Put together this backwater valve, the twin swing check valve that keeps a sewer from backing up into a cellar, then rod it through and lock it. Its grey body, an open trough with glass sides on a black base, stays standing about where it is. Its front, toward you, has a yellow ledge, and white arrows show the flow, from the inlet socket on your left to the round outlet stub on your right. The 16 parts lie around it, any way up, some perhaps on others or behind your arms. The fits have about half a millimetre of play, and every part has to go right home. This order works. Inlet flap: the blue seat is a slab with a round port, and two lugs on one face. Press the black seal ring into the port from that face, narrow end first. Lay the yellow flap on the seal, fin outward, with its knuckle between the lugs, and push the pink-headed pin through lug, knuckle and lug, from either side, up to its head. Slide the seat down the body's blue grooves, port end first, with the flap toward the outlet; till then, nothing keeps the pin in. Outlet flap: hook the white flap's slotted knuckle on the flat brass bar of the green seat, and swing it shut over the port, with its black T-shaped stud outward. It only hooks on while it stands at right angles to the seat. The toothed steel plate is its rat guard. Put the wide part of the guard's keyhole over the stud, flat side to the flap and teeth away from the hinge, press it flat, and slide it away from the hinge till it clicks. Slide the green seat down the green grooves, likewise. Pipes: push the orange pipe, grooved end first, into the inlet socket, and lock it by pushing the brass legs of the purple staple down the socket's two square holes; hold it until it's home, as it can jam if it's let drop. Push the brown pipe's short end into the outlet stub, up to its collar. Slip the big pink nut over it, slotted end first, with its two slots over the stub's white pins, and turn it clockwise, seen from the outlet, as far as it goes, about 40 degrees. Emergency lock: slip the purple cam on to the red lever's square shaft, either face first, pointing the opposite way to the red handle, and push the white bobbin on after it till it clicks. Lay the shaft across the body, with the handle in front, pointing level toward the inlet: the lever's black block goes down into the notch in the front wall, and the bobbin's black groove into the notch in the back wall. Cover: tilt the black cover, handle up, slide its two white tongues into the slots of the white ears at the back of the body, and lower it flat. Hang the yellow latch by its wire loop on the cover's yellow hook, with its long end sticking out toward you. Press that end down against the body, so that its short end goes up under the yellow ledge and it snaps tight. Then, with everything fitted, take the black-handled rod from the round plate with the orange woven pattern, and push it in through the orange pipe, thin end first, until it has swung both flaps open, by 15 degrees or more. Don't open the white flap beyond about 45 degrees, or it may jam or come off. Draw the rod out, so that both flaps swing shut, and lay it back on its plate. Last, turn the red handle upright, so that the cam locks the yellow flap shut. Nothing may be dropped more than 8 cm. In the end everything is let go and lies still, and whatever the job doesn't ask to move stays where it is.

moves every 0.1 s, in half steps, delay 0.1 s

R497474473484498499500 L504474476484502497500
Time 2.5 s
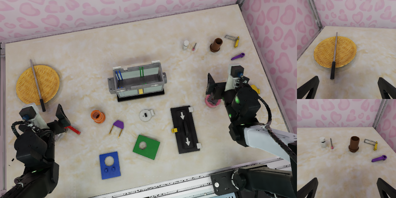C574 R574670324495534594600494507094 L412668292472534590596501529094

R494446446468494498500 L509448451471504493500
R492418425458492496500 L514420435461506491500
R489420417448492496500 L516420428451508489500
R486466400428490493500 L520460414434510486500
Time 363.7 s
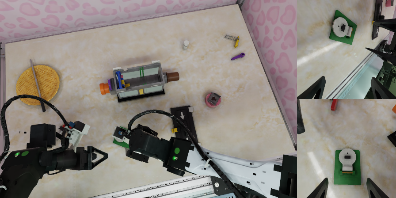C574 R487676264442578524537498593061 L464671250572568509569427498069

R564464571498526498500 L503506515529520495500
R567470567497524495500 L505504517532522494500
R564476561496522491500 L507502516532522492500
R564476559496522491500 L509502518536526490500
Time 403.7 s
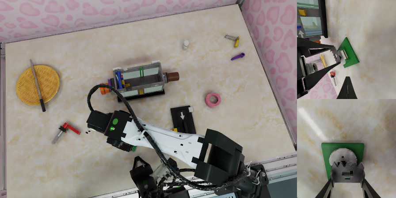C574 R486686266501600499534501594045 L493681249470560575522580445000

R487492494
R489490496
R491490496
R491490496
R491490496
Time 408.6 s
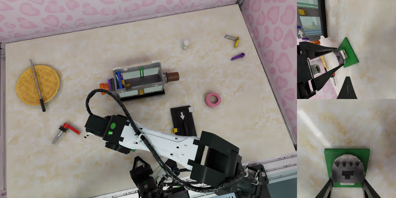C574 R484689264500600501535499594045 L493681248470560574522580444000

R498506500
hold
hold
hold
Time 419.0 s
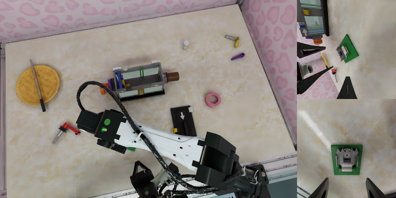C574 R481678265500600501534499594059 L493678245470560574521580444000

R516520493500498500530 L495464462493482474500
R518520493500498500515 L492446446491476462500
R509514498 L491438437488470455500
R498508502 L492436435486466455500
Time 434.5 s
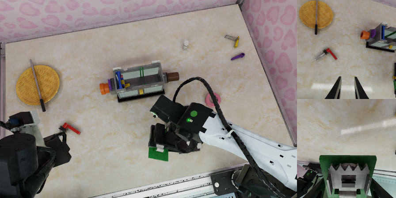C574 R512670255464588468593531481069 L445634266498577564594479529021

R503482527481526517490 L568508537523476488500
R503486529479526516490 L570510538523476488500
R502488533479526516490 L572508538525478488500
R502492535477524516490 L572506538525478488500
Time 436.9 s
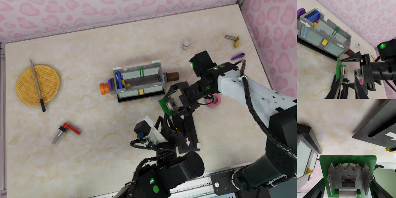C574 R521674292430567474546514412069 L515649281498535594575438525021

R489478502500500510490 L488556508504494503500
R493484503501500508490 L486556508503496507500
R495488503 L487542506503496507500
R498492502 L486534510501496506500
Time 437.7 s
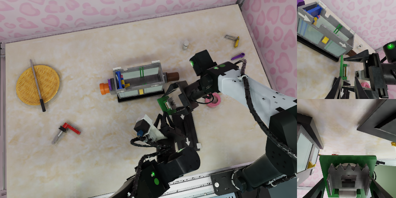C574 R520672292427562473545515412069 L515655284497533594572435525021

L494530513498502510500
L497526507499502508500
L498524502499502508500
L500524498499502508500
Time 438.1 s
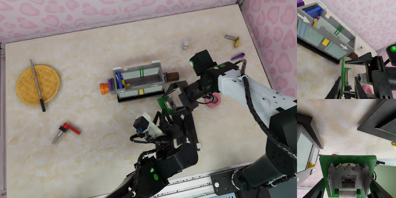C574 R519672292426562473545515412069 L514656287495532594572436525021

L498524498497502507500
L499524496497502507500
L499522496497502507500
L498520498499502508500
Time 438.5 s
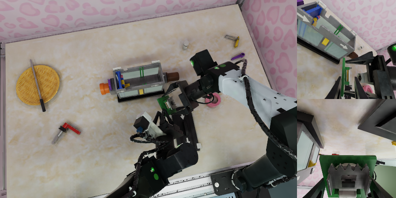C574 R519671292426562474545516412069 L514657287496533594573436525021

L498514498499502506500
L496510497
L497508495
L496506497
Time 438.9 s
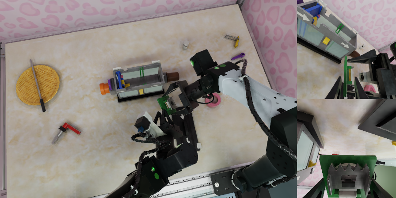C574 R519671292426562474545516412069 L514659287495533594575438525021

hold
hold
hold
L500504512
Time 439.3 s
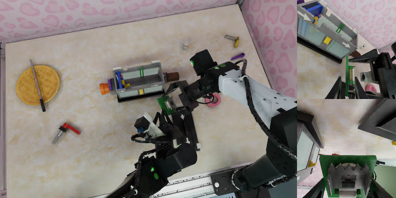C574 R519671292426562474545516412069 L514659286495533594575439525021

L498510524
L498510524
L499508528
L503502527
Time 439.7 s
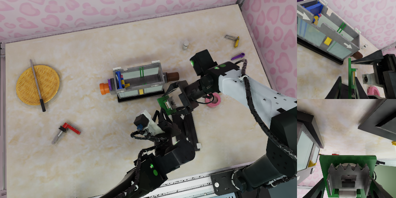C574 R519671292426562474545516412069 L513661289495534594575439526021

L505498527
L506494523
L506490521
L506490523
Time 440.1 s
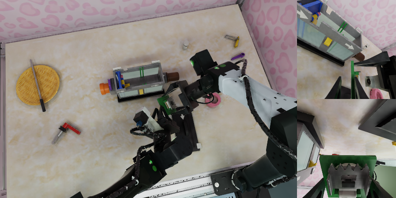C574 R519671292426562474545516412069 L513663291495534594576440526021

L506490521
L506490523
L505492525
L506490523
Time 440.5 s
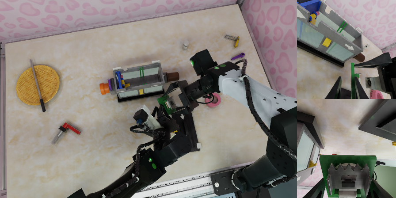C574 R519671292426563474545516412069 L513664293496534594576440525021

L505488519
L505486515
L506486513
L506486513
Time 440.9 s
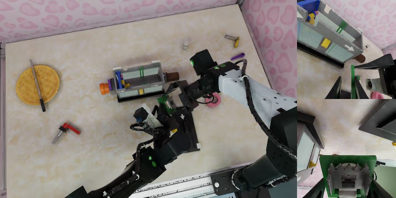C574 R519671292426563474545516412069 L513664294496534594576440525021

L506486513
L504486511
L503492505
L502496500
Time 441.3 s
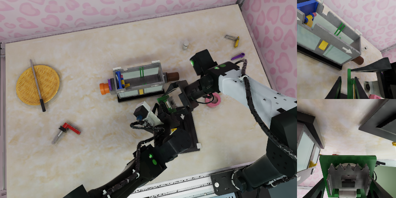C574 R519671292426563474545516412069 L513663296495533594575439525021

hold
hold
L500500498500500500480
L500500498500500500480
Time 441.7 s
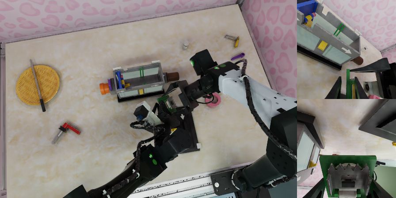C574 R519671292426563474545516412069 L513663296495533594575439525014

L500498500500500500493
L500500500
hold
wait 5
R500500500500500500514
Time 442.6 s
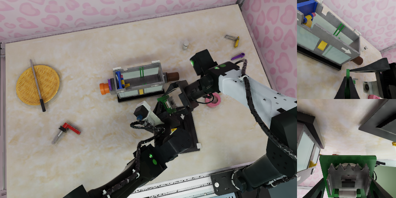C574 R520671292426563474545516412069 L513663296496533594575438525004

R500500500500500500510
R500500500500500500507
L502496500
R507496503 L502496500
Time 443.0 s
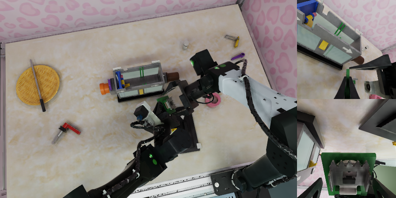C574 R519671292426562474545516412079 L513663296495534594575440526005

R515490505 L502496500
R531476510 L502496500
R541462518 L502496500
R541456522 L502496500
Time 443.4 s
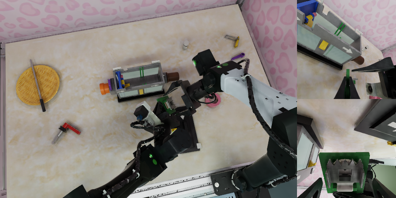C574 R521671292427563473545515412079 L513663296495534594575440526005

R537458517 L502496502
R524472504 L502496502
R513484498 L502496502
R504490499 L502496500
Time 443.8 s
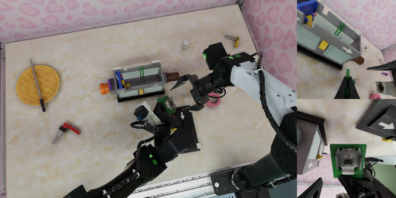C574 R527666295426563475544516412079 L513663296495534594575439526005

R502492502
R501492506
R501494506
R501496506
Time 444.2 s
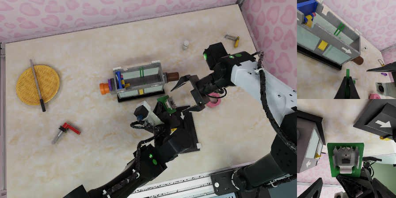C574 R528665294427562474545516412079 L513663296495533594575439525005

hold
hold
hold
hold
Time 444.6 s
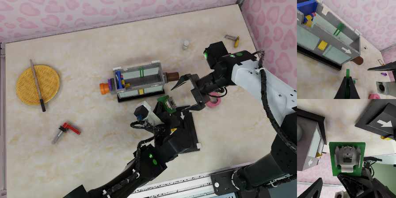C574 R528664295426563474545517412079 L513663296495533594575439525005

hold
R494490519514500503500
R491480539527500507500
R485472556541500510500
R484466566549498511500
R483464572553498512500
R482464576555498512500
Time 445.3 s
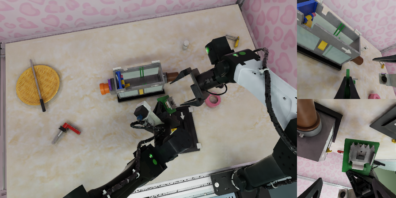C574 R526661301424562483544531416079 L513663296495533594575439525005

R485468570553500512500 L494470497497502507497
R486470565549500511500 L493440495492504513497
R487470561545500508500 L488414490488506520497
R490478545535500507500 L490418488491506517497
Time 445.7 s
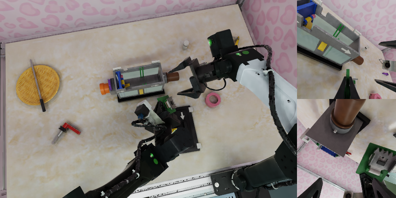C574 R524656309420560495542550424079 L513660296495535593577442526005

R490480545535500507500 L485418485488508518497
R491476547537500507500 L481430480485510526497
R490474551541500508500 L480428478480512533497
R492478543533500506500 L481440480485512526497
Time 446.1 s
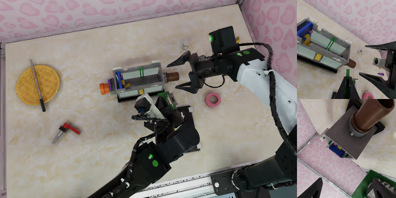C574 R523654314418557502540560431079 L513646295494537593581447526005

R492476543535500507500 L478434490482512529497
R492476545537500507500 L468438496477514534497
R492476545537500507500 L469438502477514536497
R493480535529500505500 L458456527477514538497
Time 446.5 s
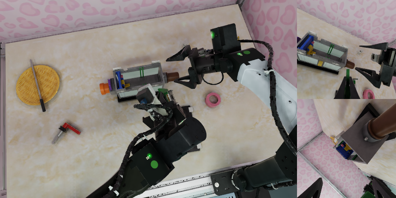C574 R522652319416554509538569439079 L512634296494541591587457525005

R495488526522500502500 L451486544474516544497
R496492520516500501500 L455506546474516542497
R497494516514500501500 L463534554472518540497
R497494516514502501500 L476554554473520538497
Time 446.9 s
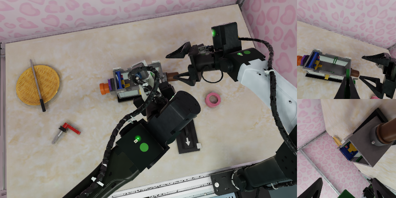C574 R521651321416553511538573443079 L506626305490546588592471526005

R497494516514502501500 L478560561473520534497
R497496514512502500500 L484546544481516525497
R499500508508502499500 L486534540484514521497
R501502504 L489524535487514518497
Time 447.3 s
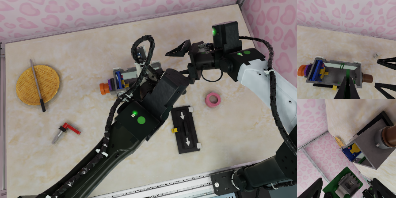C574 R521649322415551514537576446079 L501634315487553584596487523005

L491520537487512516497
L486524532487510514497
L488522522488510512497
L491520515490510512497
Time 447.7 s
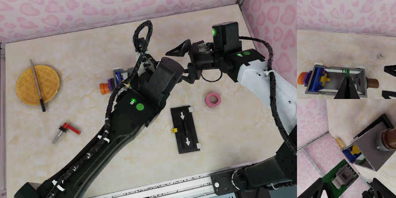C574 R521650323415551515537577448079 L500636322486555583598493520005

L496516511490508510497
L495516513492508509497
L494516513490506508497
L490518512491506506497
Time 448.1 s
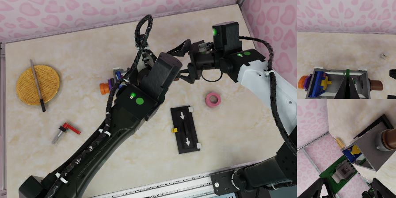C574 R521650323416551516537577448079 L499638324486556582598497518005

L491514515493506507497
L492514509493506507497
L497510506493504505497
L498508500493504503497
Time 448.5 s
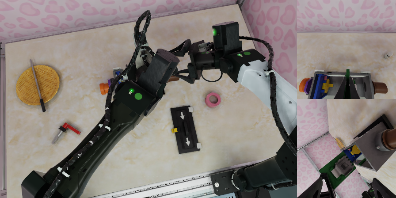C574 R521650323416551516537577448079 L498639326485556581598500518005

L498508498493504503497
L497510495493504503497
L497508495493504503497
L496508497
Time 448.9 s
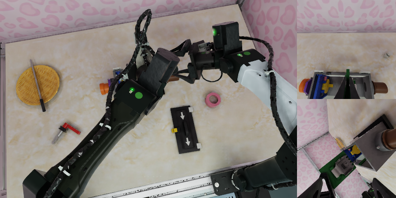C574 R521650323416551516537577448079 L499639327486557581599500517005

L498504500
hold
hold
hold
